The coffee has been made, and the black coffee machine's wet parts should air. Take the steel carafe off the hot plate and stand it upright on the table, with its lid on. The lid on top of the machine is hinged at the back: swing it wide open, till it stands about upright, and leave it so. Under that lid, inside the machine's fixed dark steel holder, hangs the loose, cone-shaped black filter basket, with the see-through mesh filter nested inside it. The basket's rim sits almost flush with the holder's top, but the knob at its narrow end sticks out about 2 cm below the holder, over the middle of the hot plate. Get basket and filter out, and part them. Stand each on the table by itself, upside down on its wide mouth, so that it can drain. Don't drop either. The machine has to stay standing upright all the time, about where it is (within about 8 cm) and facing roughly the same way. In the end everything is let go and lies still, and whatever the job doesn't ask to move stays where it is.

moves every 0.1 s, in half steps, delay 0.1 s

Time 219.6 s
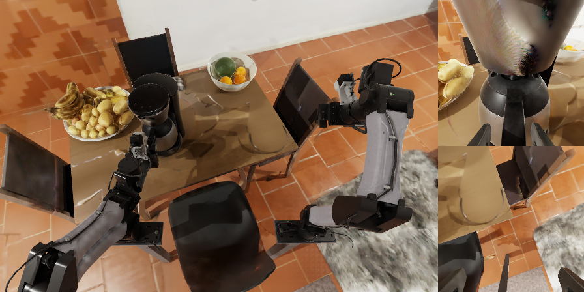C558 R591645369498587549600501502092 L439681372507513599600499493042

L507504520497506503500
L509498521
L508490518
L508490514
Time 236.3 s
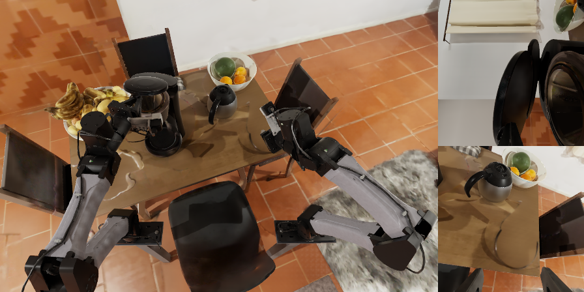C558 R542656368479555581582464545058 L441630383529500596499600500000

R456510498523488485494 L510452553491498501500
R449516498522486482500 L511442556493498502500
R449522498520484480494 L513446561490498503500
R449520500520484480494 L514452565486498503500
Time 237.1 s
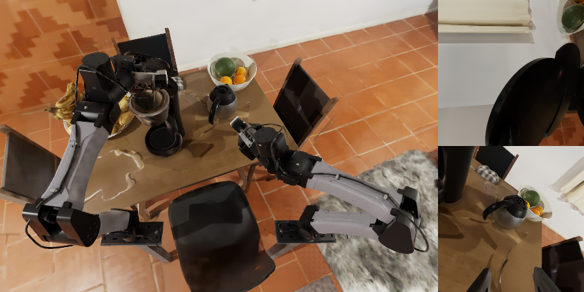C558 R521658368465536587567444550040 L447612403529515595497599485000

R442524495521482478494 L520486582482498508500
R440524494523480479494 L521492587482498508500
R442524495521482478500 L520498582484498509500
R436528493524478477493 L520508582486500508500
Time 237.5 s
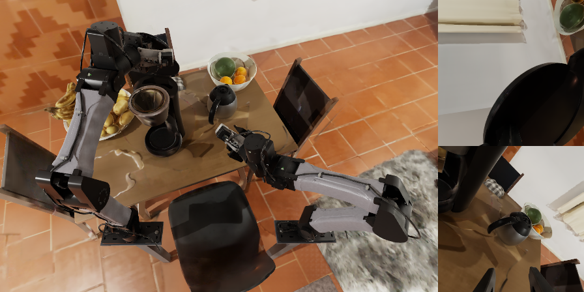C558 R510660368458528586557434549034 L450608416528525593495597475000

R427528494526476476493 L520512582486500508500
R443528491521480478500 L516518564489500507500
R438532489520478475494 L508526531486500508514
R428526488523474479494 L499532497479500509508
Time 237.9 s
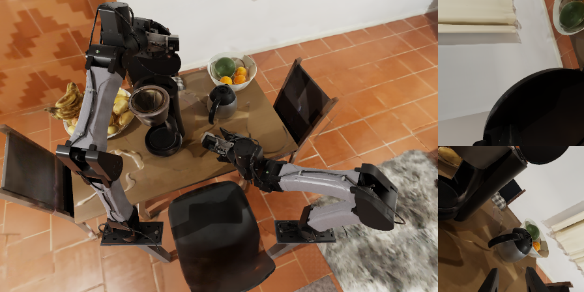C558 R500663368452520585547424544025 L453609426527532591493595469003

R436524489520476482500 L497522492485500507500
R438524487519476479493 L491522473484500509507
R438514489519476484493 L483540453475500510510
R430512488521474484500 L478542434472500511506
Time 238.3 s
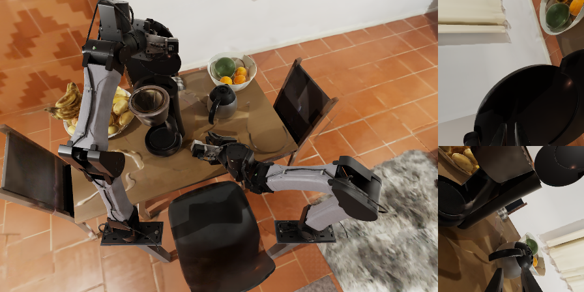C558 R491667368444516581535416541016 L452613421525544586489590457016

R444504490517480489500 L480512445486500508500
R440494494520480493494 L477506438489500507506
R432484498523480496494 L473528430482500508505
R423490501526480495500 L471552423475502510500
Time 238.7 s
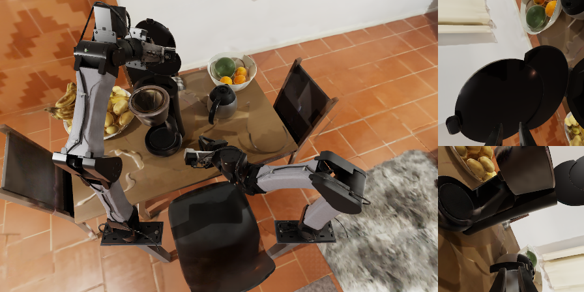C558 R483671368438513577526410536011 L450614410524552582487586450021

R439492498521484495500 L475544448480502507500
R441492503523486496500 L477548448482502508500
R438490511526488499500 L478560445478502507500
R430494516530488499500 L475572431474502507500
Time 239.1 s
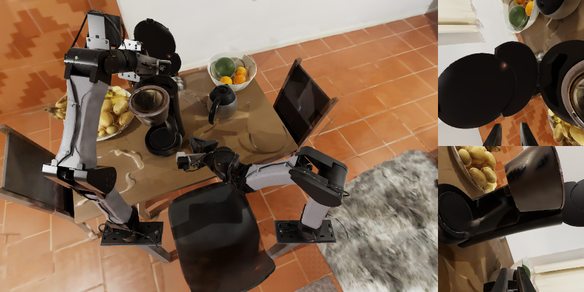C558 R475673369434506575522406527011 L446620400522560577484580442021

R447498510523490496500 L479550449481502506500
R453500517525492497500 L479550447481502506500
R454490525529496502500 L480560441479502505500
R445498533533496502500 L475574431474502507500
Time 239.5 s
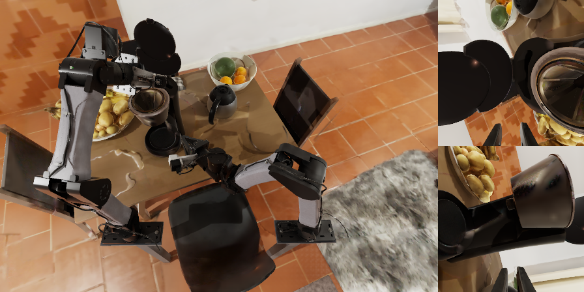C558 R467674371431497572520403515011 L443627391520568571482574435021

R460504526524498498500 L482554446481502506500
R465506532524500498495 L482552446481504506500
R467494537526502504495 L480560445479502505500
R465496540528502504500 L479564443477502504500
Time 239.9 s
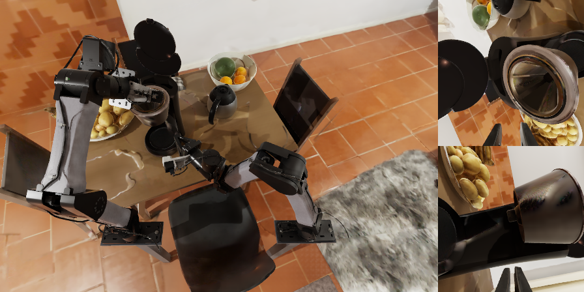C558 R461677375430487571520402502002 L440633382518574565480567428021

R471504536523502500500 L483556449481504504500
R479500526517500500500 L488542463486504503500
R479494526518500503496 L493532478489504502500
R479490528519500505500 L498528489489504500500
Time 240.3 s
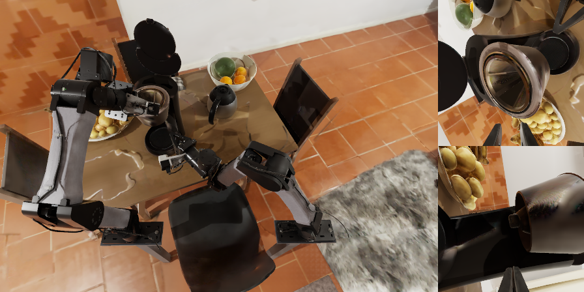C558 R457679378431481569519402493000 L438637376516577561479564426021

R479498528518502503500 L499528491489502500500
R482502525515502501500 L499526491490502498500
R485498522514500503500 L498526493490502498500
R485492522514500503500 L498520495492502499500
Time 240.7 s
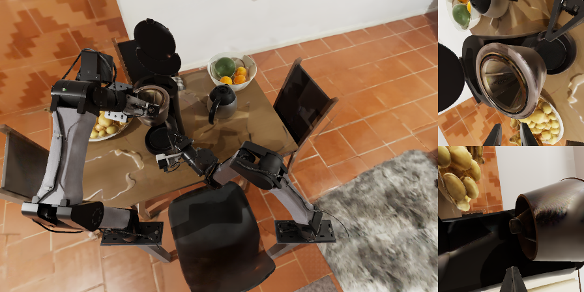C558 R454680381431476568520403486000 L438639375516579559478562424021

R486494525514502503500 L501512496
R487496523514502503500 L503506499
R491496518511500504500 L502504501
R494496515507500503500
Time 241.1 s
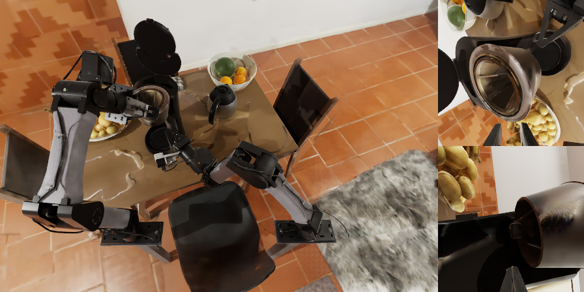C558 R452681383431472567520404480000 L438640375517580558478560423021

R497492514505500504500
R498488512
R500490513
R500492513
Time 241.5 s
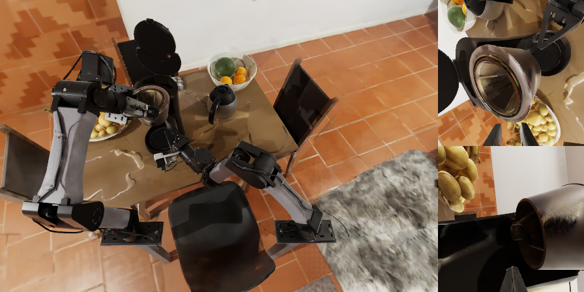C558 R452681383431471566520404479000 L438640375517580558478560423021

R500494511
R500498506
hold
hold
